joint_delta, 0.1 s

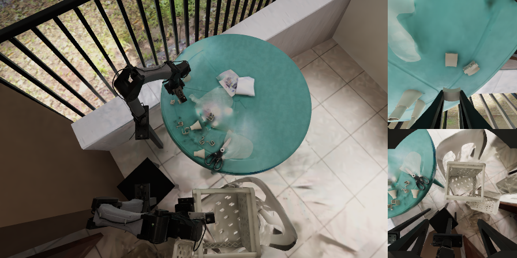R joints -13 77 99 -85 -6 -12, 274 -268 314, 44 3 -90, 3 -100 -2, 92. L joints 36 93 57 -54 0 98, 211 394 57, 0 0 -100, -88 -48 0, 28. Camera 279 -166 1180, 2 27 -96, 100 -7 0

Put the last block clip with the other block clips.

L510519470548501538472
